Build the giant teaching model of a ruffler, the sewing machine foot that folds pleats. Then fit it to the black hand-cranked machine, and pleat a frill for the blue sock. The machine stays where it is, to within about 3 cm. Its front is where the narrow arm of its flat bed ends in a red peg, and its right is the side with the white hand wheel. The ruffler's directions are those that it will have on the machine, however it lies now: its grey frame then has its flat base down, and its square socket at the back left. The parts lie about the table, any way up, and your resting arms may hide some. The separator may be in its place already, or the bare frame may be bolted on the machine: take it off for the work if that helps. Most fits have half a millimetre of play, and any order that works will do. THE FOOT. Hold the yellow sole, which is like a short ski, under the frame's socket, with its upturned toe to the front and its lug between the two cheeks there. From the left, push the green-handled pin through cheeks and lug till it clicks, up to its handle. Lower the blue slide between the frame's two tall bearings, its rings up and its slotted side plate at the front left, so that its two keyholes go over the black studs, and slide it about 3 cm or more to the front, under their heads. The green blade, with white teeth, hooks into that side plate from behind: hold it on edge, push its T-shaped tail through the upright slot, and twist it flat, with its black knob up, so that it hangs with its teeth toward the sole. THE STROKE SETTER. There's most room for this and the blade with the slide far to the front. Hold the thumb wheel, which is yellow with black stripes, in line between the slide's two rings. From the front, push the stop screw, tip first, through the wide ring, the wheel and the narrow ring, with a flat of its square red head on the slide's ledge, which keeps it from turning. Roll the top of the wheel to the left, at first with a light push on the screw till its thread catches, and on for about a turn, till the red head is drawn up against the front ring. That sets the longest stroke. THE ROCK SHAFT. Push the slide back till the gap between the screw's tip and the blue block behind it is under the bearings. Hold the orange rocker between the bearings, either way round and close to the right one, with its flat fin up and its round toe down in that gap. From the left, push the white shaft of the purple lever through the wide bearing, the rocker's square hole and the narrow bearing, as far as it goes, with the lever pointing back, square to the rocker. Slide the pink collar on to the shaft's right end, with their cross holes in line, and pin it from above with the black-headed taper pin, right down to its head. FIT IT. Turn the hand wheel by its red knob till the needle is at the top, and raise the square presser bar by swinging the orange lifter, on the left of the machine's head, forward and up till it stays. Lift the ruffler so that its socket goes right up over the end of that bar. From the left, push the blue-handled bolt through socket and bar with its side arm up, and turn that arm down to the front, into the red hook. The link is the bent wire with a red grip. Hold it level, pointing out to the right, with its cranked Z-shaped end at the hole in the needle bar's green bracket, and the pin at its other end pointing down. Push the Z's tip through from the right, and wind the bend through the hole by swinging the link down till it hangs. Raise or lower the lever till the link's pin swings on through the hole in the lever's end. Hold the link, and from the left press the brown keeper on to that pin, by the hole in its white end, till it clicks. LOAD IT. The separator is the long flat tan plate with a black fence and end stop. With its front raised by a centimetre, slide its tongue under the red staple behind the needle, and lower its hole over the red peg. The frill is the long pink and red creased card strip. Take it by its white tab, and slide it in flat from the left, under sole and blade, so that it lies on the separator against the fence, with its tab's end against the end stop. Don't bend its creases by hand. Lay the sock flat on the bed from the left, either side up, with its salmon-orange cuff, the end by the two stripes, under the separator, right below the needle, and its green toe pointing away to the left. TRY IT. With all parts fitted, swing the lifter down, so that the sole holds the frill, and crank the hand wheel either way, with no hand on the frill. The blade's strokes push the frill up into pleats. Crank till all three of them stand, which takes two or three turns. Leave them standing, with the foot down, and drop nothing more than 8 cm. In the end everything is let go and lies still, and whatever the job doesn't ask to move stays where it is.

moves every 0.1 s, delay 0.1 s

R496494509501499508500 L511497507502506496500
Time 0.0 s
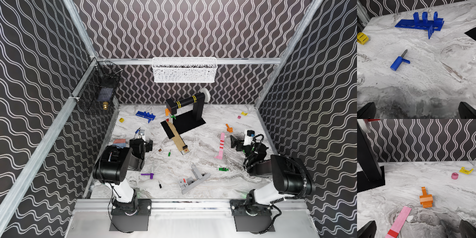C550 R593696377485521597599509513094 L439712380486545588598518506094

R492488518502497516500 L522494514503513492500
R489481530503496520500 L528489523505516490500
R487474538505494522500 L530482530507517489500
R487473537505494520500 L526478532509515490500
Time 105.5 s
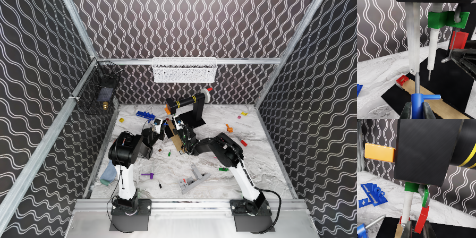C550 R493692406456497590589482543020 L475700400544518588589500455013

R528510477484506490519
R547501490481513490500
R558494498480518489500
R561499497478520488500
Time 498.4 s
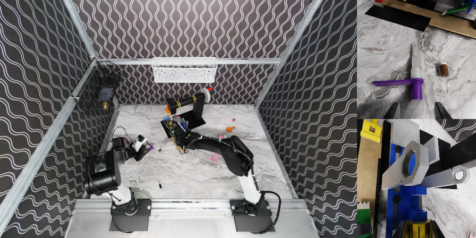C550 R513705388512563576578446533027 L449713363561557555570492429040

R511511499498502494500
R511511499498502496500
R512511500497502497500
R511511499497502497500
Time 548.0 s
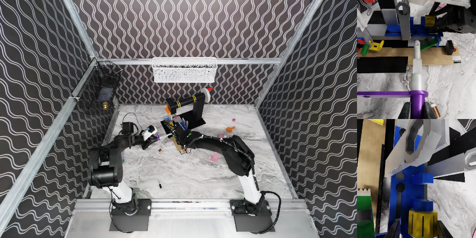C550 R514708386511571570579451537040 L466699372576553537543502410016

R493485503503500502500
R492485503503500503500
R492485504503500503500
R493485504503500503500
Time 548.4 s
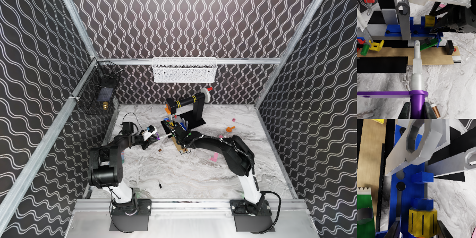C550 R514708385511571570578451538040 L466699372576553537543502410016

R494487504503500503500
R497491503502500502500
R500494503
R500495503
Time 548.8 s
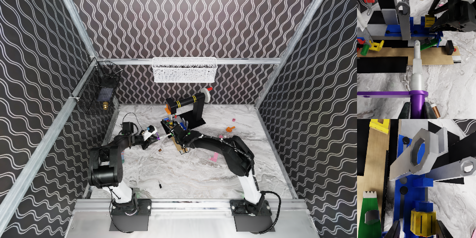C550 R512706385510570570579451538040 L466699372576553537543502410016

R500495503
R501496503
R501496502
R501496502
R501497502
R501497502
R500497501
R500497500
R500497500
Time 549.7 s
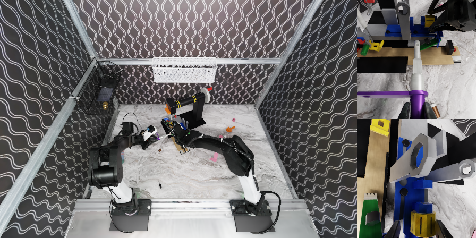C550 R512705386509570571579452538040 L466699372576553537543502410016

R500498500
R500497500
R500498500
R500498500
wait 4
R498501499497499506515
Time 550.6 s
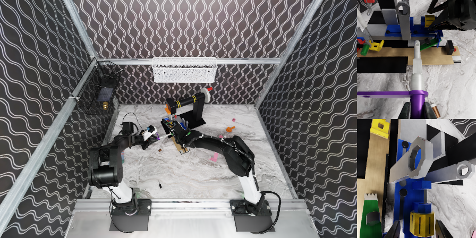C550 R512705386509570571579452537040 L466699372576553537543502410016

R495501499493498512515
R496497500491498518508
R496497500489498522500
R499499499488498523500
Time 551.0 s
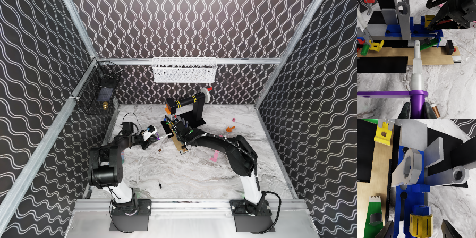C550 R511703387502572569582459540054 L466699372576553537543502410016

R500502499488498524500
R499506497487497524500
R498507496487497524500
R496507495486496524500
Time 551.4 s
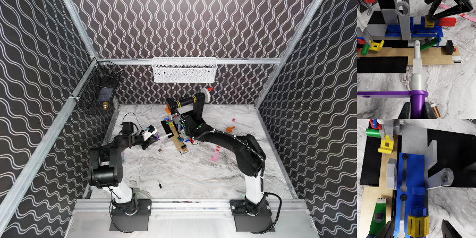C550 R513700388483578561589486543054 L466699372576553537543502410016

R495506495486496524500
R495504496487496525500
R496504496487496525500
R496503496487496525486
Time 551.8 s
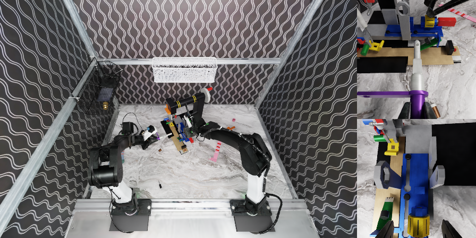C550 R515700389466579552589510544054 L466699372576553537543502410016

R495502496488496526486
R495501496488496526492
R495501496488496526500
R500504498491497519500
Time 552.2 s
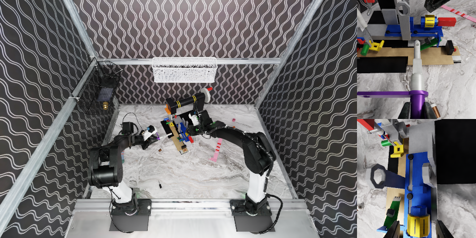C550 R516700390449574543584534541041 L466699372576553537543502410016

R504509498493499512500
R500511497495499507500
R494510496497498505500
R491513495498498504500
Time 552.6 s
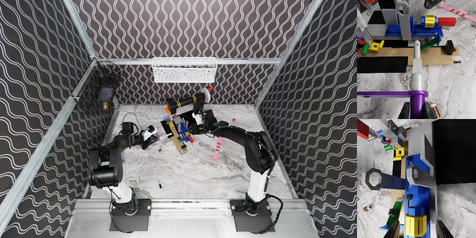C550 R518700391441570540580545539041 L466699372576553537543502410016

R491519494498498503500
R492524493497498502500
R491526492496498502500
R491524492496498501500
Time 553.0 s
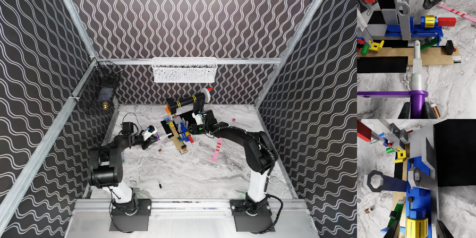C550 R518700391440568542579547539041 L466699372576553537543502410016

R491527492496498501500
R491529492495498500500
R493531492495498500500
R494532491494498499500
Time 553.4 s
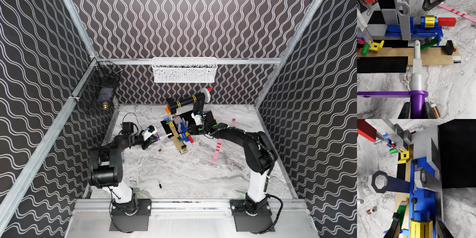C550 R516700391439567542579547540041 L466699372576553537543502410016

R495534490493498499500
R495533490493498499500
R496531490494498499500
R496530491494498499500
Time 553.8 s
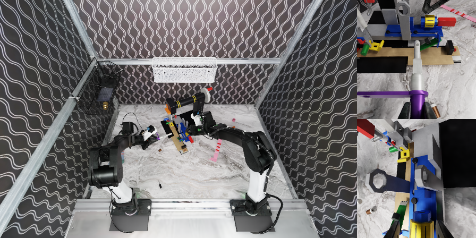C550 R515702390438567542578548540041 L466699372576553537543502410016

R496529491494498499500
R496527492494498499500
R496527492494498499500
R497525492494498499500
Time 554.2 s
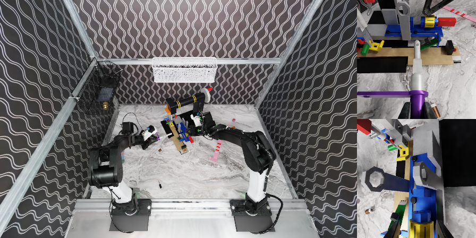C550 R515703390438567541578548540041 L466699372576553537543502410016

R498516494496499499500
R499504498
R499498500
R500497501
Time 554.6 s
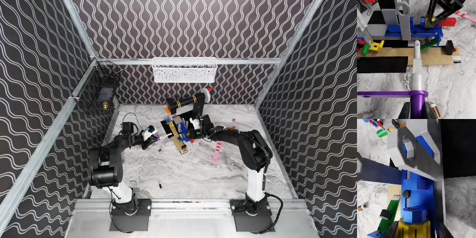C550 R515710388439570537579549538041 L466699372576553537543502410016

R500497501
R500498500
R500498500
R500498501
R500498500
R500498500
R500498500
R500498501
R500498501501500500484
R500498500500500500484
R500497500500500501488
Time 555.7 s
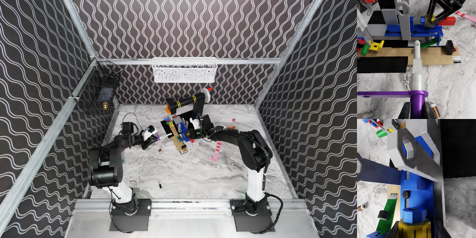C550 R515710388439570537579548538037 L466699372576553537543502410016

R500497500500500501488
R500498500500500501488
R500498500
R500498500
R503500501502501497490
R506502502503502492490
R506502501505502489490
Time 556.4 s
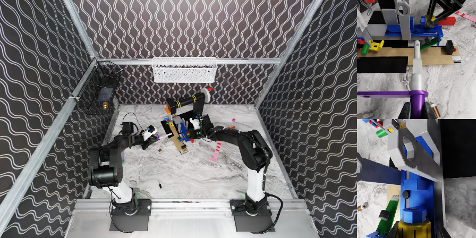C550 R515710388440570537579548538037 L466699372576553537543502410016

R506502501506503486490
R507502501507503483490
R508502501508503480490
R512503503508504477494
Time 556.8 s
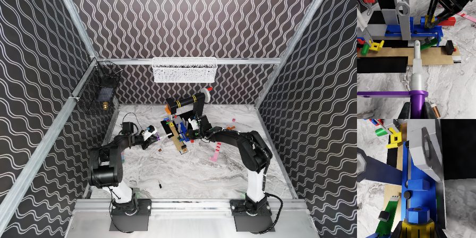C550 R514710388446573542583538541030 L466699372576553537543502410016

R512503503509504476494
R513502503509504475494
R513501503510503475504
R513501503510503474500
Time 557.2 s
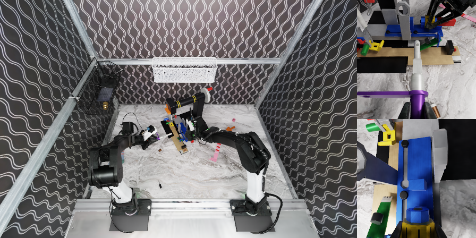C550 R514710388458577548588523541030 L466699372576553537543502410016

R513501503510503474500
R513501503510504473500
R514502504510504473500
R515502505510504472500
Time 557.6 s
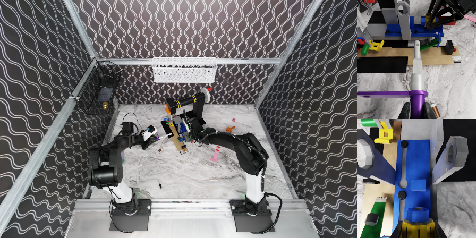C550 R514709388473578557591501542030 L466699372576553537543502410016

R514501505510504472500
R514501505510504472500
R513500504510504473500
R511500504510504475500
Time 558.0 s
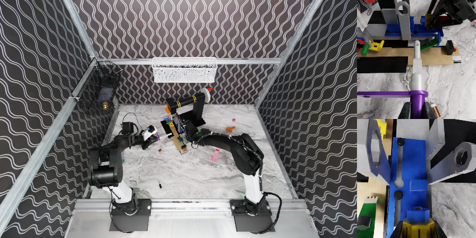C550 R515709388487577563589482541030 L466699372576553537543502410016

R510499503509504476500
R510499503509503477500
R510498503509503478500
R506500502507503482500
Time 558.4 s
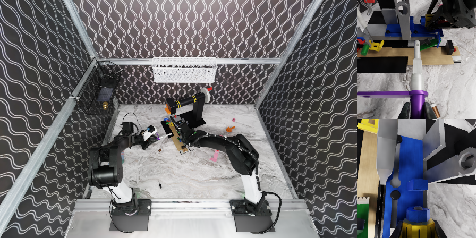C550 R515709388501573569584462538030 L466699372576553537543502410016

R503501501505502486500
R503501501504502489500
R503500501503502491500
R503500501502502492514
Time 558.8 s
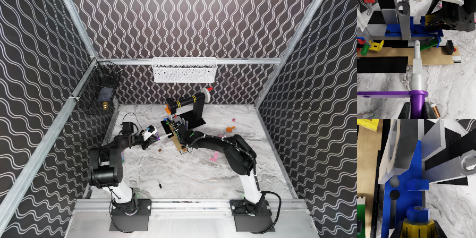C550 R515709388506570571581455537030 L466699372576553537543502410016

R503501501502502493509
R503501501502502493505
R507503501502502492500
R508504502501502493500
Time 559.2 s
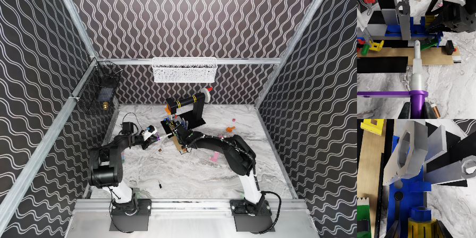C550 R514708388506569572581454537039 L466699372576553537543502410016

R508504501501502494500
R505503501500501496500
R503501499
R501501498
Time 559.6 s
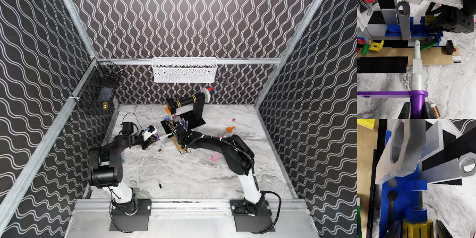C550 R515709389511568573579449535039 L466699372576553537543502410016

R499499495499501499500
R496496494498501499500
R493492493
R492489493
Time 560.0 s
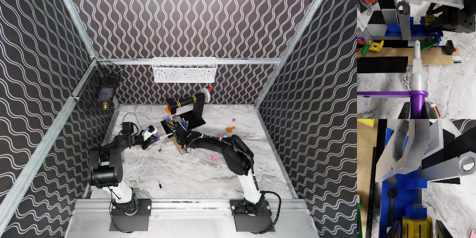C550 R515708388513568572578448535039 L466699372576553537543502410016

R493489495500500502500
R493490497
R496493499
R497494500501501503500
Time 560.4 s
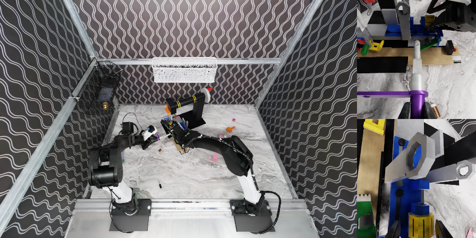C550 R513705387513568572577447536039 L466699372576553537543502410016

R498497499501501503500
R499499499
R499499499
hold
hold
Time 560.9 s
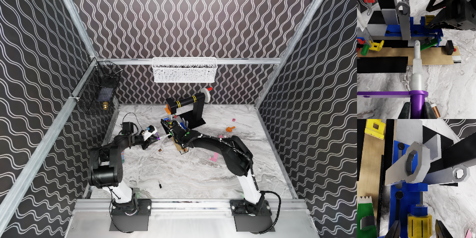C550 R512704387513568573577448535039 L466699372576553537543502410016

hold
hold
hold
hold
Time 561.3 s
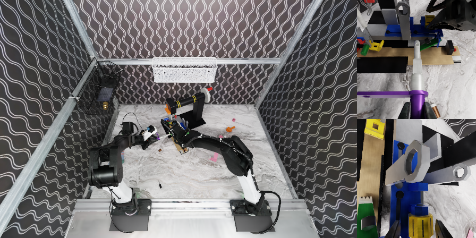C550 R512704387513568573578448535039 L466699372576553537543502410016

R499497500
R499497500
R499497500
R496497499496498507515
